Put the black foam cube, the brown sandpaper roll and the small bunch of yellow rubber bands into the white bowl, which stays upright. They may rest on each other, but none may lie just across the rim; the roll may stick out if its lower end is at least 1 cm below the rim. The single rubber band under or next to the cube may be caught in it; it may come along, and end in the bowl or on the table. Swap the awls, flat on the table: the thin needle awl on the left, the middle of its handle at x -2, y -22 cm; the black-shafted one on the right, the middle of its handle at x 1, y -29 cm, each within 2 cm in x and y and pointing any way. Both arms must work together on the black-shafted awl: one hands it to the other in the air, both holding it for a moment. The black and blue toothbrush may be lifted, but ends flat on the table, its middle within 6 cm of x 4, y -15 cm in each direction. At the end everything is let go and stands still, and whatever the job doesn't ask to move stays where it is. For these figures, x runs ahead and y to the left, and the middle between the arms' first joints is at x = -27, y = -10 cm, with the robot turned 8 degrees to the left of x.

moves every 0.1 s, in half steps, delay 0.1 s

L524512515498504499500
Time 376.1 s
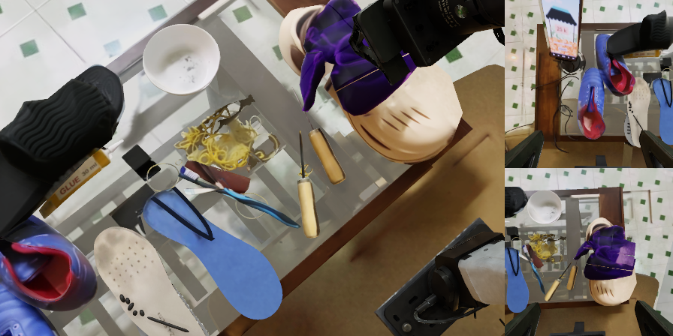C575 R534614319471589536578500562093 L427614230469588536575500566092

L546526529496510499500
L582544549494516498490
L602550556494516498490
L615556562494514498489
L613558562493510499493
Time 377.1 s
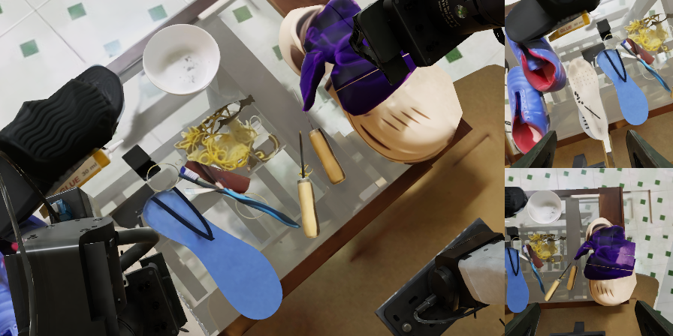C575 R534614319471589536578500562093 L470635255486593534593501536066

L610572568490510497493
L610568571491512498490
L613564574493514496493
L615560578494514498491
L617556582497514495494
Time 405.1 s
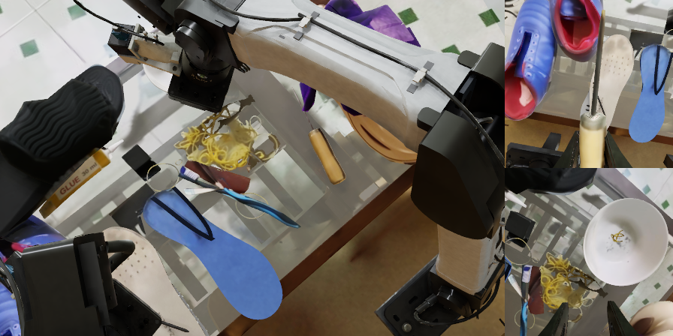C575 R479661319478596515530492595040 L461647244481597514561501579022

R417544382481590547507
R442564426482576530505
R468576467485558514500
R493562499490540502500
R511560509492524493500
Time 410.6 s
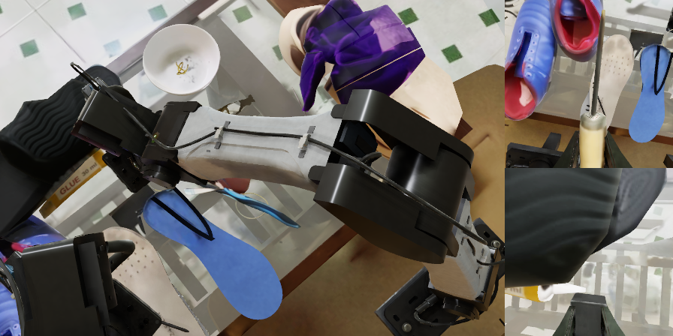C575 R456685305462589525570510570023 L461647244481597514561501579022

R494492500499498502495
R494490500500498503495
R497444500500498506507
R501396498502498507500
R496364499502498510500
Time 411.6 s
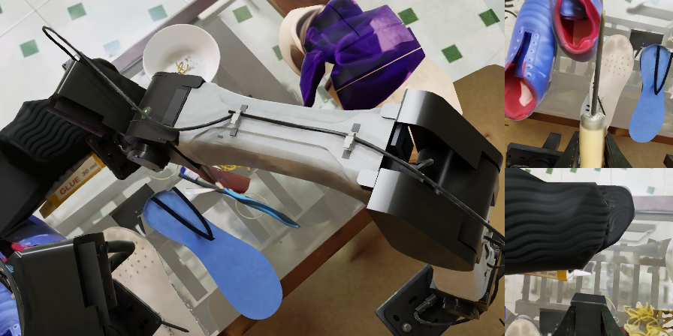C575 R456668306462589525570510571022 L461647244481597514561501579022

R500476494
R500476494
R501476493
R501476493
R501476493
R501476493
R501476493
R501476493
R502480494
R501488496
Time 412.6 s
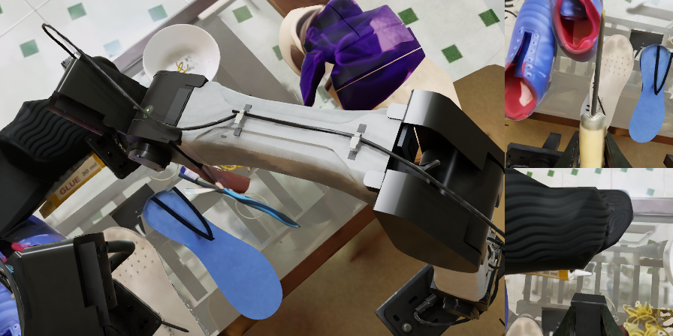C575 R456666306461588526570511571022 L461647244481597514561501579022

hold
R501504498
R501506498
R503506497
R503506497
R503506497
R501504498
R501504498
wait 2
R513518516491500492500
R521532534483498486500
R539526578481500479500
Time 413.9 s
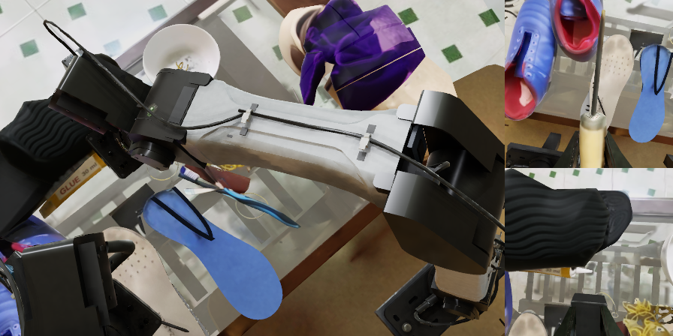C575 R457665305461589523570512570022 L461647244481597514561501579022

R540512616484500479500
R545508631485500477500
R546506634485496477500
R531534611487494478500
R520564591489492482500
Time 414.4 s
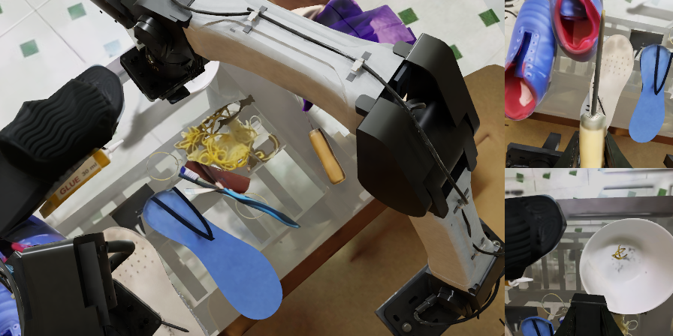C575 R470664329479597514576508564022 L461647244481597514561501579022

R508602546487490484500
R504622514487490484500
R500606500491492489500
R505592494492494491500
R509568492492496491500
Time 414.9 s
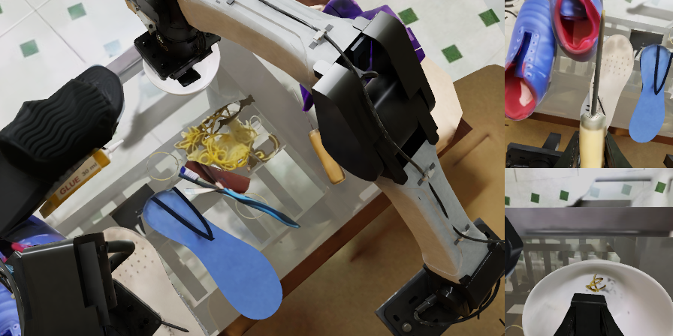C575 R471678337485598510575505565022 L461647244481597514561501579022

R508554494492496491500
R503520505500496494500
R500494516507498498500
R500494516507498498500
R501496514505498497500
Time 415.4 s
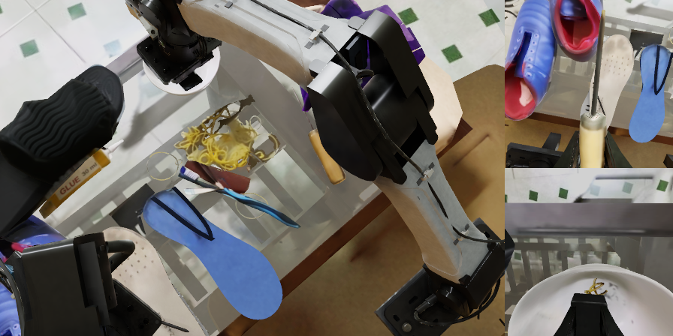C575 R472680337485598509575505566022 L461647244481597514561501579022

R500496513505498497500
R498496514
R498496514
R498496511
R499498510
R499498510
R499498510
R499500510
R499498510
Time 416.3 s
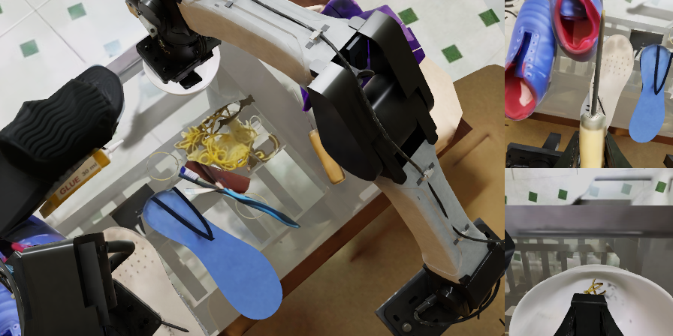C575 R472679338485598510575504566021 L461647244481597514561501579022

R499502510
R501502508
R499504507
R499504507
R499504507
R499504507
R499504507
R500506506
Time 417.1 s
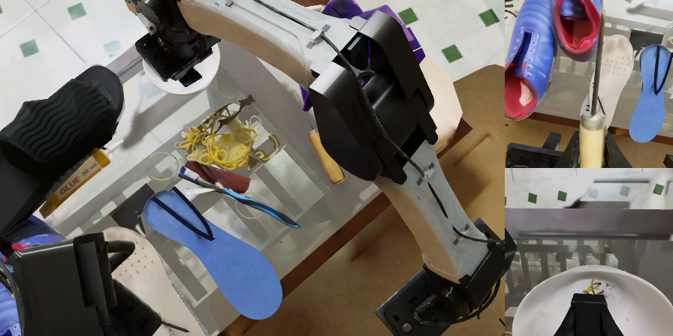C575 R471678338485598511575504566021 L461647244481597514561501579022

R503510503
R502512501
R502512501
R502514501
R503514500
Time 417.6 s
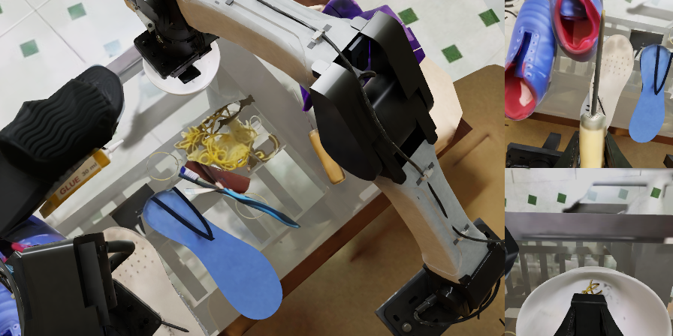C575 R471677339485598513574503567021 L461647244481597514561501579022

R503514500
R503514500498500499517
R503514500498500499517
R504516498497500497509
R504516498
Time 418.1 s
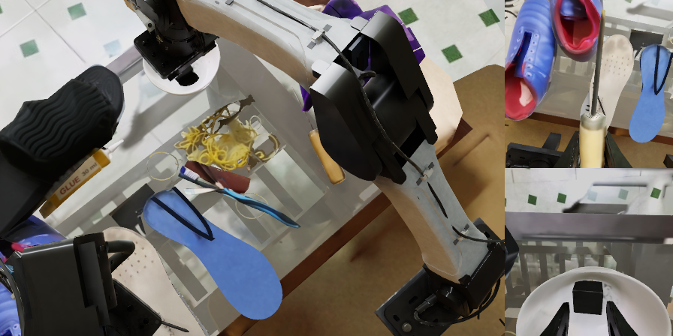C575 R471677339485598513574503567037 L461647244481597514561501579022

R503514500
R503514500
R504484498500502500500
R505456497500502503500
R519412490503500505500
R529372485508500509500
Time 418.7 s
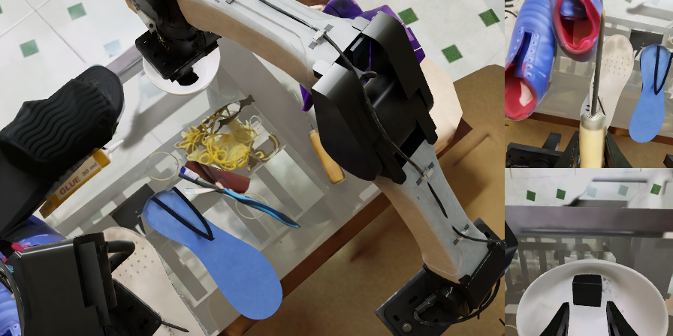C575 R473676338488599511574502567037 L461647244481597514561501579022

R568382464508502509500
R600408448508504509500
R632450426503510503500
R640484417501516498500
R636498409501522498508
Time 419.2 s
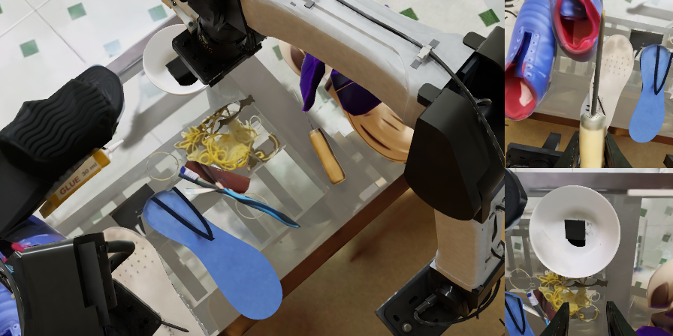C575 R490660328486598514575502566037 L461647244481597514561501579022

R633496406504530501508
R629500405506534502505
R627508404507536504500
R620530406506534502500
R616546407506532502500
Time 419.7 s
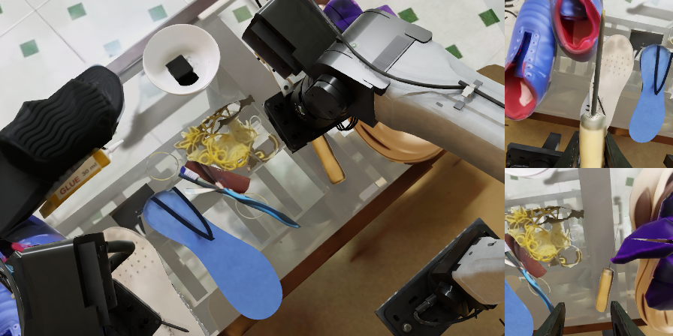C575 R517659307488598519585500553045 L461647244481597514561501579022

R580566437503526500500
R547578467503518500500
R523560485498512499500
R520538486497508497500
R511516491
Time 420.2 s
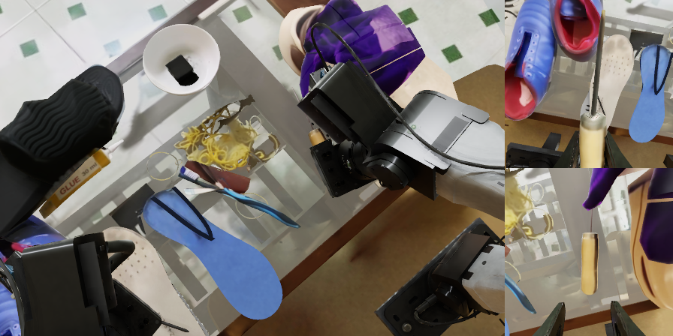C575 R530669298490597522590500543045 L461647244481597514561501579022

R509512492
R509512492
R509512492
R509512492
R509512492
R509512492
R509512492
R508508494
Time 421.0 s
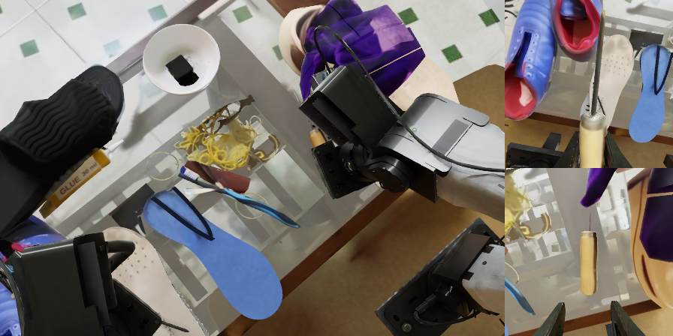C575 R530670298490597523591500542045 L461647244481597514561501579022

R503504497
hold
hold
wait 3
R500536497497500495500
R498568496494500492500
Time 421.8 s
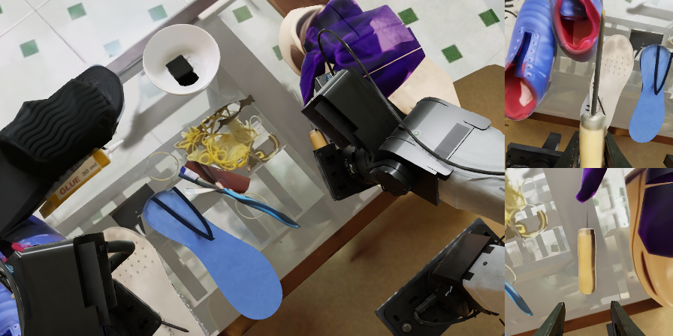C575 R530671298490597523591500541045 L461647244481597514561501579022

R506582500492500488500
R510578503493500489500
R509556508497498492500
R509544505495498493500
R510528503497498495469
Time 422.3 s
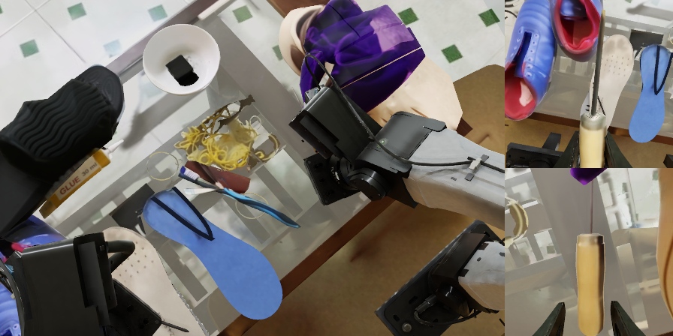C575 R529684299492597522591498541045 L461647244481597514561501579022

R510516501497498495469
R513512498497500495485
R513512498497500495491
R513512498495500493491
R513512498495500493491
R496468499500500500490
R479424500503502505490
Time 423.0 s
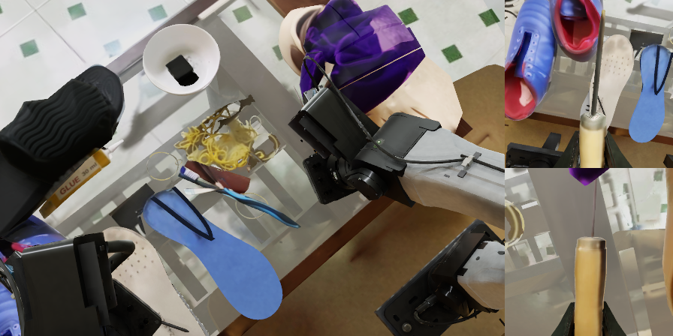C575 R529686299492597522591498541024 L461647244481597514561501579022

R470398504506502508490
R454386513511502515490
R468422512508502509490
R480458511505502507490
R488478508
